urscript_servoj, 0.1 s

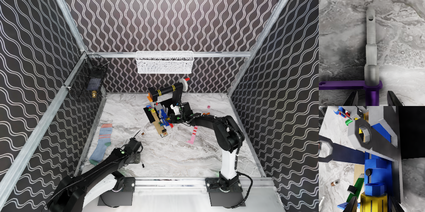R joints 28 116 71 -1 -27 24, 414 -2 73, 34 69 -64, 37 -72 -59, 39. L joints -34 53 20 -39 -6 -33, 152 222 25, 30 -8 -95, -1 -100 8, 38. Camera -125 62 900, 63 0 -78, 0 -100 0
servoj([0.4805, 2.0279, 1.2402, -0.0165, -0.4746, 0.4161]) # right
rq_move(147) # right
servoj([-0.5893, 0.9306, 0.3444, -0.6796, -0.1008, -0.5685]) # left
rq_move(151) # left

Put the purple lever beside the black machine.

servoj([0.4789, 2.0278, 1.2400, -0.0206, -0.4694, 0.4144]) # right
rq_move(150) # right
servoj([-0.5880, 0.9325, 0.3444, -0.6773, -0.1008, -0.5668]) # left
rq_move(153) # left
